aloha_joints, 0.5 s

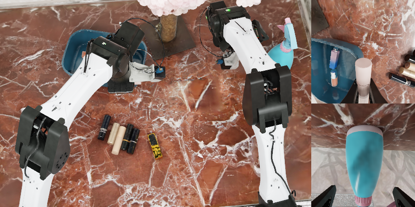R joints 9 137 121 -82 54 -80, 456 -371 116, 4 -81 -58, 100 5 -1, 87. L joints -34 126 114 -66 -3 60, 400 43 107, 21 -8 -97, -98 6 -21, 18. Camera -128 3 1149, 40 -3 -92, -9 -100 0
[-0.586, 2.195, 1.984, -1.147, -0.045, 1.051, 0.19, 0.157, 2.390, 2.103, -1.431, 0.948, -1.393, 0.91]

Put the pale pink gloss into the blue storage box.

[-0.411, 2.211, 1.994, -1.030, -0.027, 1.356, 0.00, 0.157, 2.390, 2.103, -1.431, 0.948, -1.393, 0.92]
